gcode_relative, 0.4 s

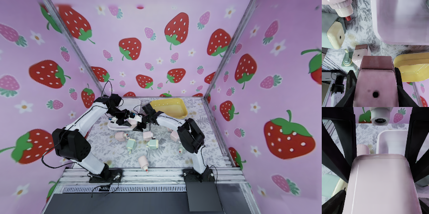R 313 138 148, -3 83 -55, 100 1 -3, 84. L 319 169 183, -1 -49 -87, 100 -1 0, 56. Camera -53 -57 801, 64 0 -77, -1 -100 0

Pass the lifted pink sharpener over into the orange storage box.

T1 G91 G1 X-1.5 Y-1.0 Z-1.8 A-0.2 B0.3 C0.4 S42.1
T2 G91 G1 X-1.2 Y0.9 Z0.3 A0.0 B0.0 C0.0 S15.1
